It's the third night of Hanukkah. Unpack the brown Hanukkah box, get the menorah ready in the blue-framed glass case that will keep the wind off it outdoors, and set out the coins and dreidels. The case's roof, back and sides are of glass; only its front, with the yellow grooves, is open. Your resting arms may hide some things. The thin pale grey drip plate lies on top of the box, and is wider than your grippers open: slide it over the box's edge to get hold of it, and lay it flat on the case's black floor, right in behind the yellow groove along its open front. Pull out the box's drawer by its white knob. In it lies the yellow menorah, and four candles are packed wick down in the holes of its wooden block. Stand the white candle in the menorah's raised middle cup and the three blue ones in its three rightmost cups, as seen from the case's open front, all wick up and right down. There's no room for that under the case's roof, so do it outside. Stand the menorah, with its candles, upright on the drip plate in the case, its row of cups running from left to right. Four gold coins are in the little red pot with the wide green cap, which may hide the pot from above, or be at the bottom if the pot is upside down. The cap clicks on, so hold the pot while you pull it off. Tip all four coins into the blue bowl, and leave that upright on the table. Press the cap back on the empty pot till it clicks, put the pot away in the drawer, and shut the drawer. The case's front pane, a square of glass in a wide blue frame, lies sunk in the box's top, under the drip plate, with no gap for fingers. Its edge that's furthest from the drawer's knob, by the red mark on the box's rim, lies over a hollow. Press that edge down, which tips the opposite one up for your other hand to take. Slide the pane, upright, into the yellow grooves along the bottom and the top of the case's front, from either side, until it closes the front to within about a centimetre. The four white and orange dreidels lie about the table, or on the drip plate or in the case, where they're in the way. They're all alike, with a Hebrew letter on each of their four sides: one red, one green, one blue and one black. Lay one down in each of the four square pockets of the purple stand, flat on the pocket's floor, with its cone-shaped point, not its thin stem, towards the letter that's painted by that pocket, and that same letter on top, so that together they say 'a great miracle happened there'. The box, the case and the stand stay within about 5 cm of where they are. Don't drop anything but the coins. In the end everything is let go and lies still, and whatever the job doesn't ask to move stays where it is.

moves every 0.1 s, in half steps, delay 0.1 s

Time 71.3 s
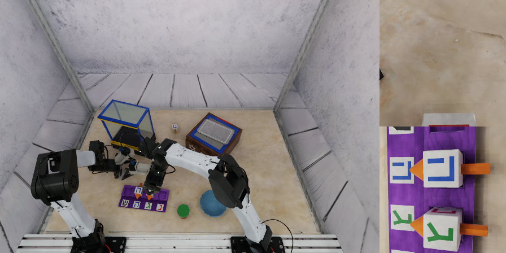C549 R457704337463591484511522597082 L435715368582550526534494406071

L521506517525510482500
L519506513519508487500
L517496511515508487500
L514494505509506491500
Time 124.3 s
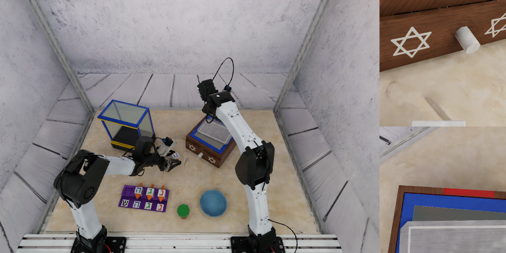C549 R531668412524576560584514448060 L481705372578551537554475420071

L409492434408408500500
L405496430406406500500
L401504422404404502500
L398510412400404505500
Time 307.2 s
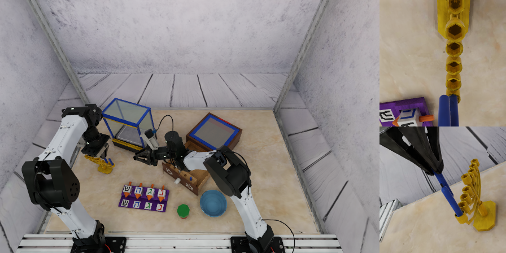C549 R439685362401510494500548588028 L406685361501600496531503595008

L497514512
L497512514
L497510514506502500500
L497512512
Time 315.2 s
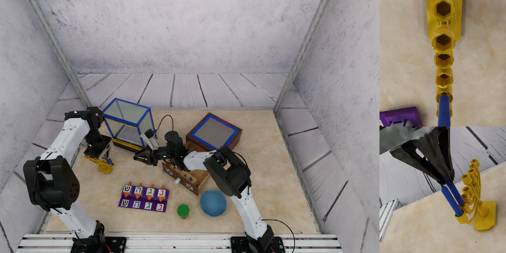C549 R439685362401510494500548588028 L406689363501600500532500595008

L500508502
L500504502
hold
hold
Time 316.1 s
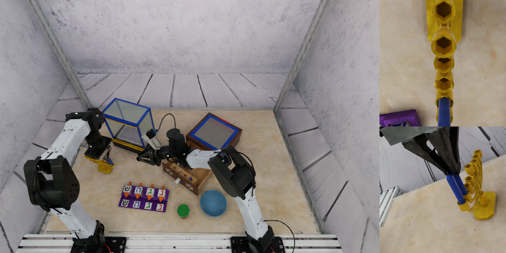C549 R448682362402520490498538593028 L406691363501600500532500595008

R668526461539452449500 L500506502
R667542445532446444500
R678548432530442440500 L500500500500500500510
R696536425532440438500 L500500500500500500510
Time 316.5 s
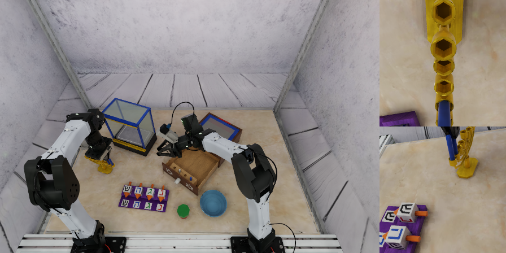C549 R468682363411542482488517598028 L406692363501600500532500595010

R712524428536440438500 L500492500500500500507
R722518427538438435500 L500482500
R709516422534440436500 L500460500
R683516418528442442500 L500436500
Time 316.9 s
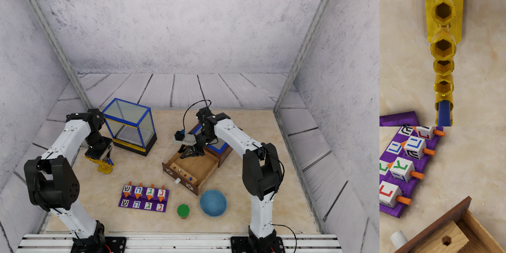C549 R496683361431569479470499596028 L406690363501600500532500595017

R609542423513456457500 L508422493508502493532
R545566429500468472500 L515424479511506487532
R514566443489482483500 L535430456534518468518
R504546464489490489500 L552428444559528452500
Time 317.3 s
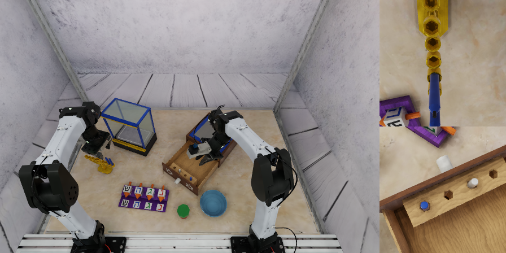C549 R508689352447581476454496588028 L409679363506599509534489594049

R505520484492496495500 L564430440580536441500
R507512488492498497500 L573426455592542436500
R507510482488498497500 L580424473600548433500
R507510482488498497500 L585420478602550433500
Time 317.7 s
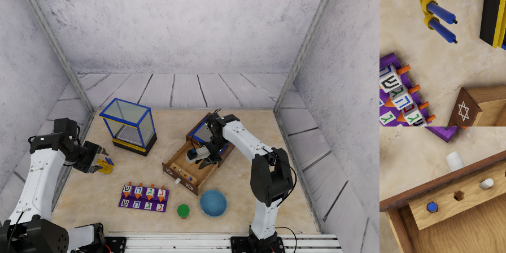C549 R508690353448582477452495588028 L417670347537583543533445577049

R507510480488498497500 L587412474606552433500
R507510480488498497500 L586400466610554435500
R507510480486498497500 L584394464610552437500
R507510480486498497500 L584392460608550441500
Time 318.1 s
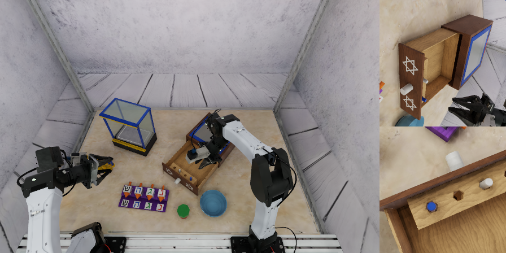C549 R508690353448582477452494588028 L428663340566539564518409538049

R507510480486498497500 L584406491581540459500
R507510480486498497500 L586414520558530474500
R507510480486500497500 L568426526541522485500
R507510480486500497500 L540438523531508490500
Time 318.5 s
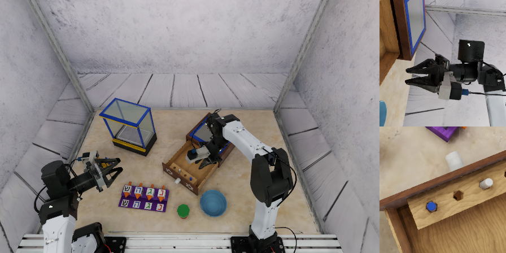C549 R508690353448582477452494587028 L441658338583510555506401510049

R507510480486500497500 L504444524526492494500
R507510480486500497500 L489456521520488497500
R507510480486500497500 L491472515516492499500
R507510480486500497500 L493482512512494501500
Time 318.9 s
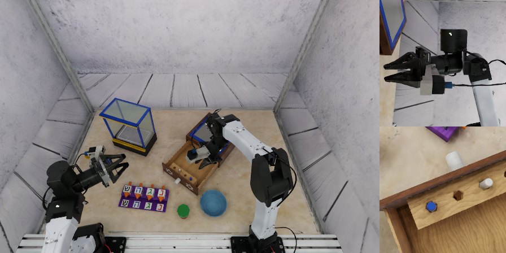C549 R508690353448582477452494587028 L443653339582504557502400504049

R507510480486500497500 L493486510510496501500
R507510480486500497500 L495486510510498503500
R505508484488500497500 L495486508510498503500
R501506490492500499500 L495486508510498503500
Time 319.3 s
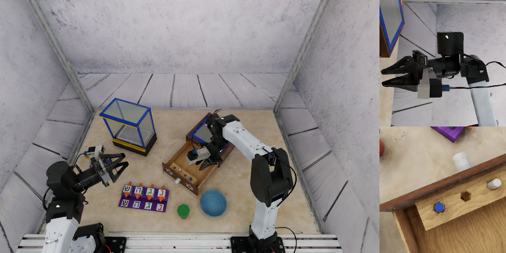C549 R509690351450582474452498588028 L443653340582503557502400504049

R500506496 L495486508510498503500
R500506498 L497486508510498503500
R500506498 L497486508510498503500
R500506498 L495486508510498503500
R500506498 L495486508510498503500
R500506498 L495486508510498503500
R500506498 L497486508510498503500
R500506498 L497486508510498503500
R500506498 L497486508510498503500
R500506498 L495486508510498503500
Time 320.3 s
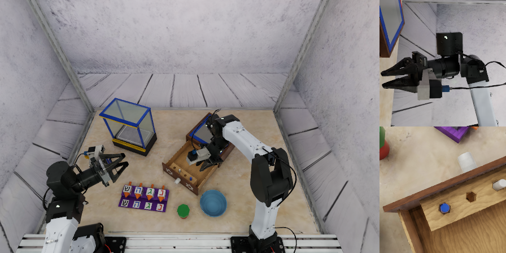C549 R509690350450582473452499588028 L443653340582503557502400504049

L495486508510498503500
L497488508510498503500
L497488508508498501500
L497488508508498501500
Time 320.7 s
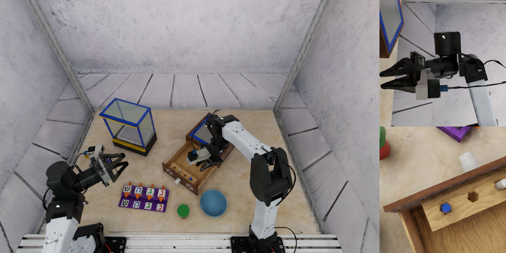C549 R509691350450582472452500588028 L442652340582503558502400502049

L495490508508498501500
L497492508506498502500
L497492508506498502500
L496494506
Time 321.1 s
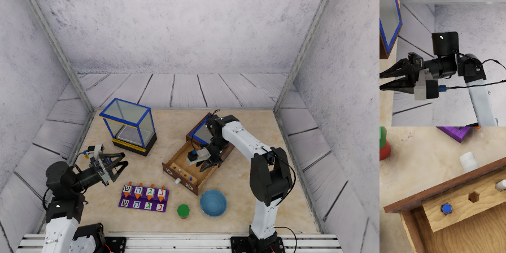C549 R509691350450582472452500588028 L442652340582502558502400501049

L495494508
R486518497 L497494508
R474538494 L496494506
R470544494 L497494508
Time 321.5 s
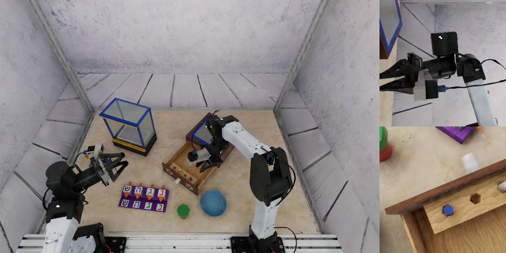C549 R509693349450582470451502587028 L442652340582502558502400501049

R464538500 L497494508
R468526508506502504500 L497494508
R473520510508504503500 L497494508
R474518508506504504500 L495494508
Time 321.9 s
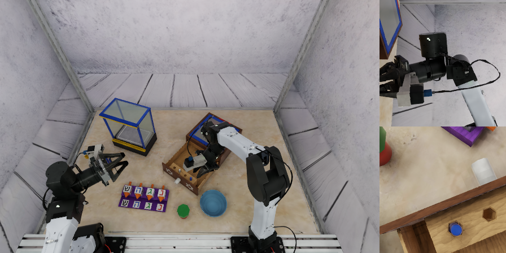C549 R505699347451581469450503587028 L442652340582502558502400501049

R476516506506502502500 L497494508
R474514506506502502500 L495494508
R476516506506502502500 L497494508
R478518503 L497494508
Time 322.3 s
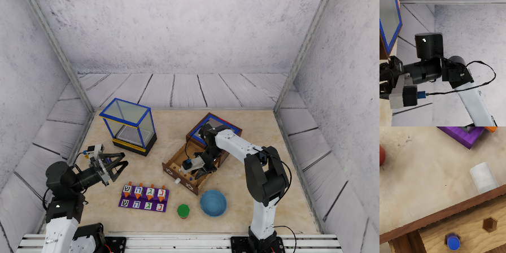C549 R503702346451582470450502587028 L442652340582502558502400501049

R478520503 L496494506
R478518505504504502500 L497494508
R476518506504504502500 L495494508
R480512507504504502500 L496494506
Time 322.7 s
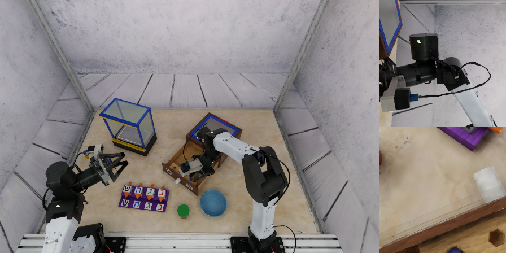C549 R502705345451582470451503587028 L442652340582502558502400501049

R483506509506502502500 L497494508
R487500509506502502500 L496494506
R489498509 L496494506
R488498507 L496494506
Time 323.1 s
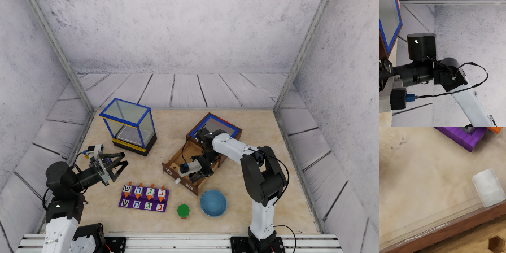C549 R501706345451582470451502587028 L442652340582502558502400501049

R490498507 L496494506
R490498507 L496494506
R490498507 L496494506
R490498507 L498494506
R490498507 L496494506
R492498507 L496494506
R494498506 L496494506
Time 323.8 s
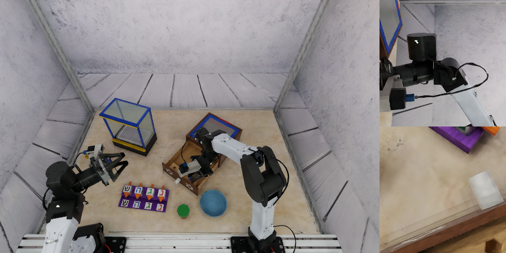C549 R500706345450582471451501587028 L442652340582502558502400501049

R498498504 L496494506
L496494506
L496494506
L498494506
L498494506
L496494506
L495494508
L497494508
L496494506
L496494506
L497494508
L498494506
L496494506
R500500502500500500478 L495494508
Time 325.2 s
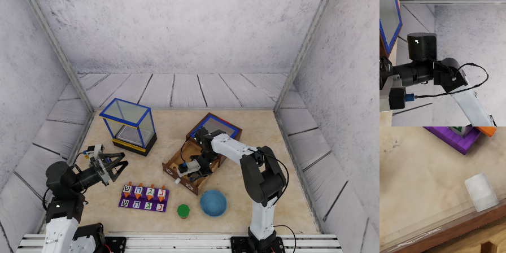C549 R499706345450582472451501587028 L442652340582502558502400501049

R500500502500500500478 L497494508
R500500502500500500490 L496494506
L496494506
L497494508
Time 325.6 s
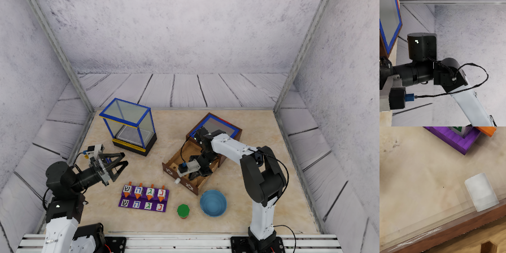C549 R499706346450582472451500587008 L442652340582502558502400501049

L498494506
L496494506
L495494508
L497494508
L496494506
L496494506
L496494506
L496494506
L496494506
L496494506
L498494506
L498494506
L496494506
L496496506
L496496506
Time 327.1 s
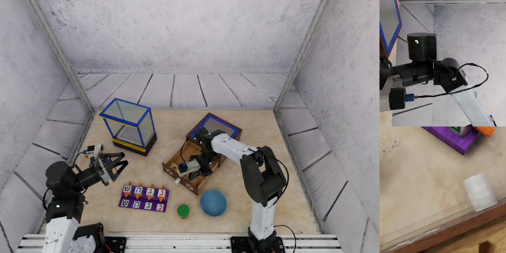C549 R499706346450582472451500587008 L442651340582502558502400501049

L498496506
L498496506
L498496506
L496496506
L496496506
L496496504
L498496504
L498496502
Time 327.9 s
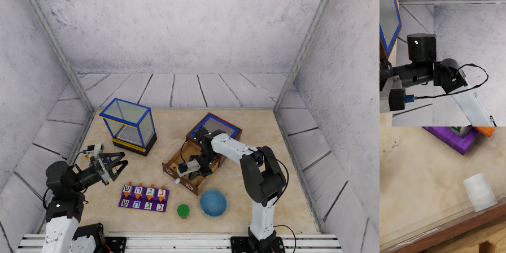C549 R499706346450582472451501587008 L442651340582502558502400500049

L498496502
L498496502
L498496502
R500476498 L498496502
R502454498 L498496502
R502420498 L498496502
R502396498 L498496502
R492380505500512504500 L498496502
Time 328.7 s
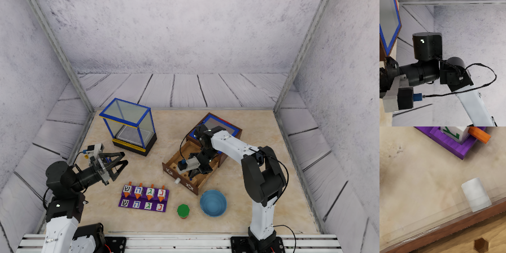C549 R499698346451582470452503587008 L442651340582502558502400500049

R483374511500524506500
R454382531491556513500
R431392545477582520500
R411402550460598531500
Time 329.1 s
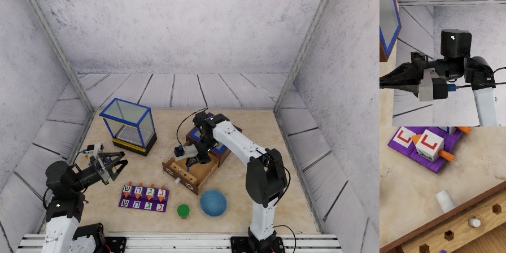C549 R495683352445581480470503595008 L442651341581502558502400500049

R396402559453604541500
R391396557445602552500
R391390555442596562500
R396390539432586569500
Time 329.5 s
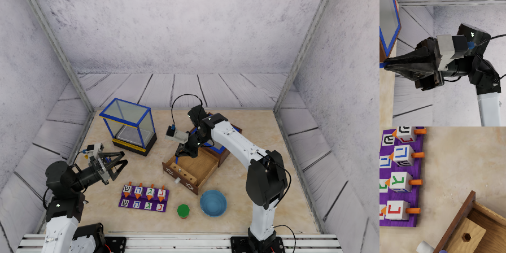C549 R481676361428569495520527594008 L442651341581502558502400500049

R402390530427576575500
R409388516419562579500
R416382505417552584500
R429376487413538584500
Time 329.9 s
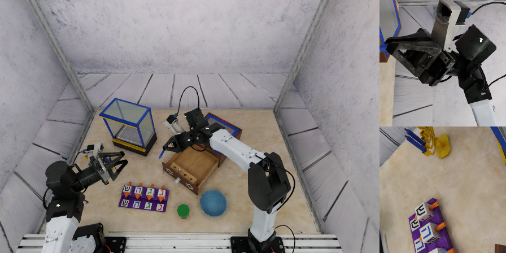C549 R469671365412547503540569560008 L442651341581502558502400500049

R440370472411526586500
R455368453409510584500
R468368438409498582500
R483378447440492566500
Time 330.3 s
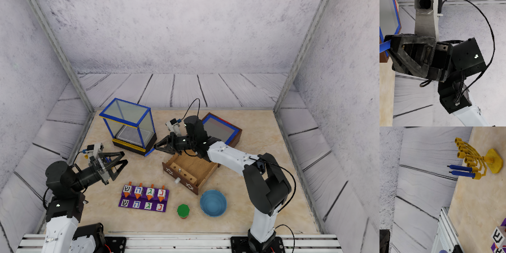C549 R461666361402520502520598509008 L442651341581502558503400499049

R493392460473492548500
R498406474498494534500
R503430480508496524500
R503444480511496517500
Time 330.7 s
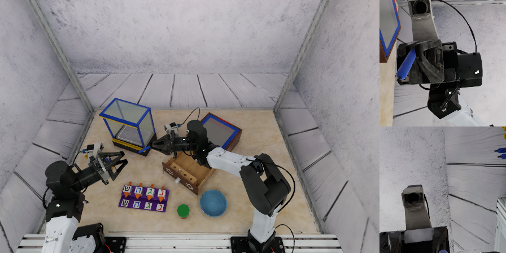C549 R460658359400505500505599491008 L442651341581502558503400499049

R503452480513496515500
R505456480515496515500
R505456480515496513500
R505458480515498513500
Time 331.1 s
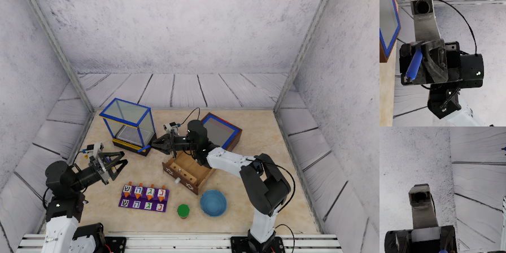C549 R460657359400504499504599490008 L442651341581502558503400499049

R503460480515498513500
R505460482515498513500
R503460482517498513500
R503460482517498513500
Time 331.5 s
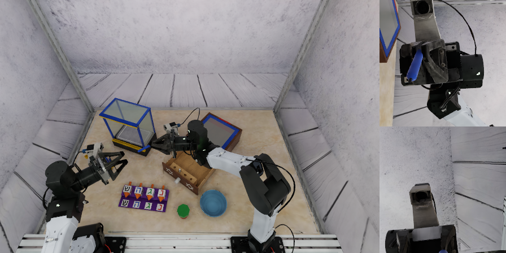C549 R460657359400504499504599490008 L442651341581502558503400499049

R503460482517498511500
R503460482515498511500
R505460482515498511500
R503460482515498511500
R503460482515498511500
R503460482515498511500
R503460482515498511500
R503460482515498511500
R505462482515498511500
R505466486515498511500
R503476492510500507500
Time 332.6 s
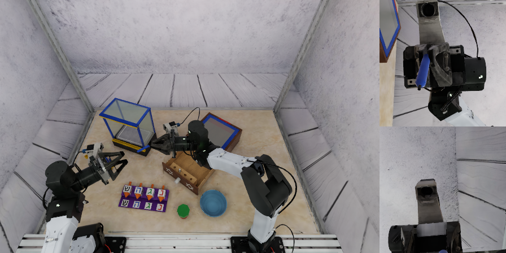C549 R460654357400501498501600494008 L442651341581502558503400499049

R502488496506500506500
R502494498
R502494498
R500492498
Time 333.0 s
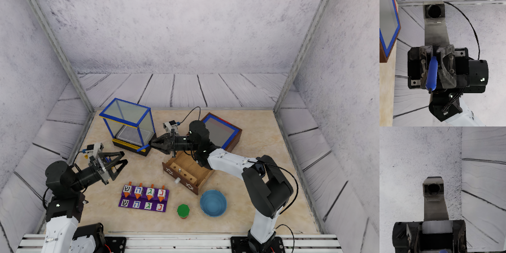C549 R460653357400499498499600496008 L442651341581502558503400499049

R500494498
R500494498
R500496498
R500496498 L511508519
R500494498 L522516537
R500496498 L527518542
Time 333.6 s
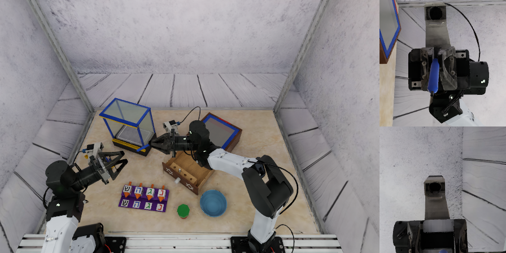C549 R460653357400499498499600496008 L443652343582502558503400500049

R500496500 L524512536
R502496500 L518504527506494500500
R502496500 L517500521506496500500
R502496500 L519500519
